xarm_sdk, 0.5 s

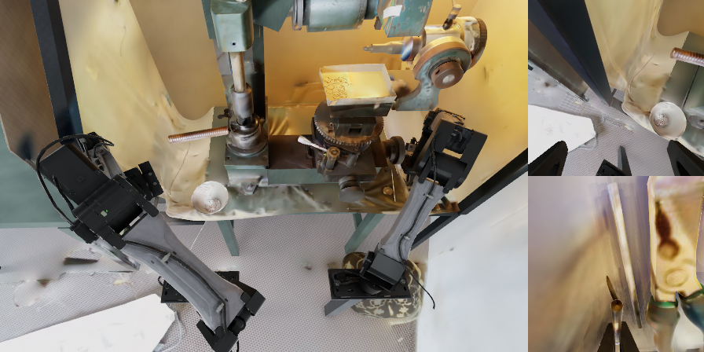R 328 -444 -19, -25 4 -97, -15 -99 0, 5. L 138 334 322, 61 33 -72, 47 -88 0, 92. Camera -155 38 823, 53 1 -85, -1 -100 -2
right.set_servo_cartesian([327.6, -444.3, -19.3, 179.8, 14.9, -8.7])
right.set_gripper_position(51)
left.set_servo_cartesian([138.1, 333.8, 322.4, -179.7, -44.3, 28.1])
left.set_gripper_position(850)

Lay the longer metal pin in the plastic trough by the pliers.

right.set_servo_cartesian([322.7, -440.5, -19.4, 180.3, 16.3, -9.1])
right.set_gripper_position(167)
left.set_servo_cartesian([137.9, 333.8, 322.5, -179.6, -44.3, 28.1])
